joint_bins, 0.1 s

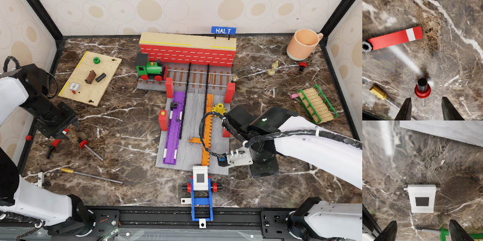R joints 41 83 51 -66 14 -54, 169 -210 69, 2 -28 -96, 99 10 -1, 65. L joints 18 96 66 -64 3 -35, 263 377 71, -7 -8 -99, 79 -61 0, 38. Camera -3 5 702, 43 3 -90, 1 -100 -3

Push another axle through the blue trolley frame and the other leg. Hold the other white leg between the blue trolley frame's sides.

128 128 128 128 128 128 179 128 128 127 129 128 128 105
